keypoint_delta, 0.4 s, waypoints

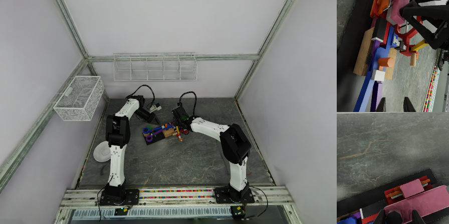R 82 760 564, -7 71 70, 100 2 8, 31. L -62 752 519, 75 64 -18, 46 -69 -56, 22. Camera 871, 1 77 64, 100 -1 0

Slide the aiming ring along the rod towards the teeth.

R503476480493497499501498502 L500500500498503502502497497
